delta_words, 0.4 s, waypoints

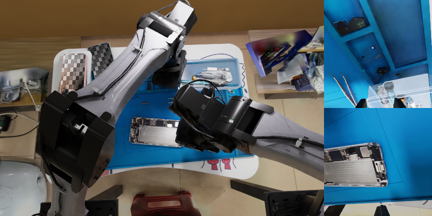R 71 596 56, -23 97 -4, 94 21 -27, 0. L 38 617 227, 19 98 -3, 28 -3 96, 32. Camera 668, 1 97 23, 100 -1 0

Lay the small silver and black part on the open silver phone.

R left 6 up 2 away 10 tipaway 2 cw 3 tipright 1 L left 4 down 12 away 3 tipnear 2 ccw 5 close 1
